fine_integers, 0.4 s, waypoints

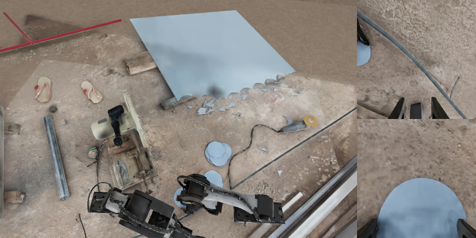R 77 0 21, 19 62 -76, 98 -11 15, 93. L -80 79 163, 0 1 -100, -95 32 0, 32. Camera -111 44 1224, 52 1 -85, 5 -100 2
7722,23,2120,-19403,-18254,-8525,9295,-7953,7855,16307,-18274,25455,103,3182

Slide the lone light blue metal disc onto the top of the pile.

10829,-878,1510,-19508,-18700,-8303,9320,-7952,7855,16306,-18274,25455,103,3178
